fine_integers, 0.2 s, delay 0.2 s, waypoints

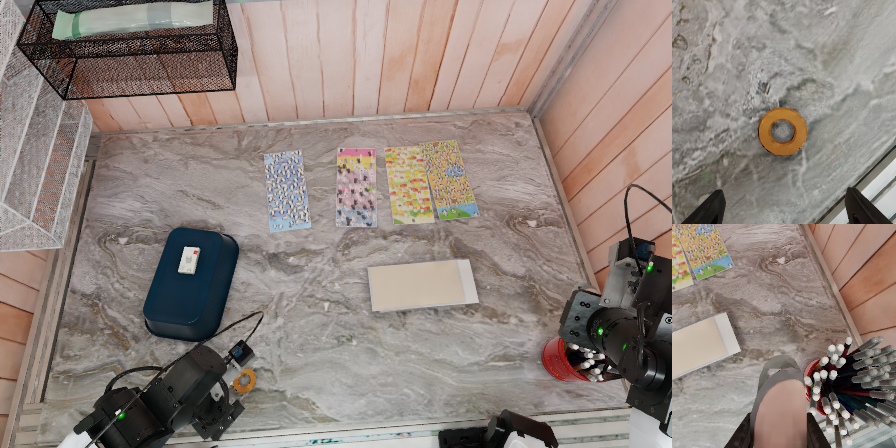R 178 -388 271, 47 -22 -85, -40 -92 2, 30. L 125 170 70, 22 -24 -94, -74 -68 0, 74. Camera 55 -32 861, 43 -2 -90, -7 -100 -1
17825,-38755,27142,28457,-5881,7925,2956,12527,16958,6993,27215,-11917,4564,7370

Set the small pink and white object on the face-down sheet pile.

25439,-30268,21142,30123,-241,8443,0,12317,17159,6657,27253,-11926,4347,7354
